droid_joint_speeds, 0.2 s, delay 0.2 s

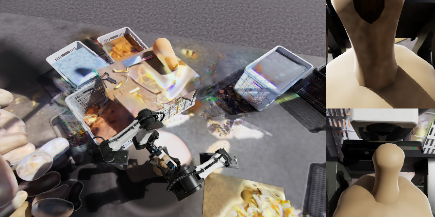R joints 122 151 29 73 68 44, -4 -7 263, 66 70 -29, 73 -68 4, 85. L joints -58 157 33 74 68 48, 6 3 241, -66 -69 -29, -72 69 -1, 92. Camera -193 -1 1268, 50 2 -87, 3 -100 0

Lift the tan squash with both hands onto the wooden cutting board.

[0.00, -0.02, -0.01, 0.12, 0.07, -0.05, 0.52, 0.00, -0.05, -0.03, 0.04, 0.06, -0.01, 0.45]
